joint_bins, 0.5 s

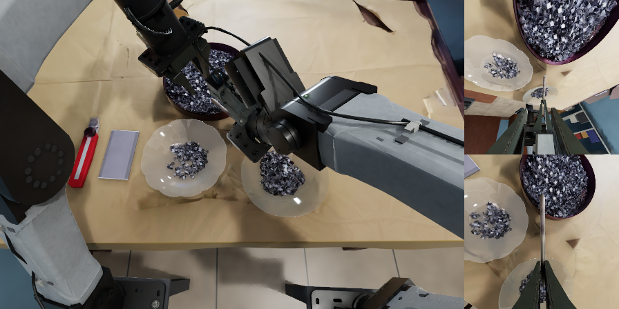R joints 37 89 59 -31 5 -14, 306 -12 106, 44 23 -87, 72 -66 19, 8. L joints -13 117 114 -87 22 -59, 364 82 169, -9 -36 -93, 73 -66 18, 36. Camera 59 1 549, 40 3 -92, 4 -100 -2

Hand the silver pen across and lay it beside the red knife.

128 128 127 129 129 128 6 128 128 128 128 128 128 96
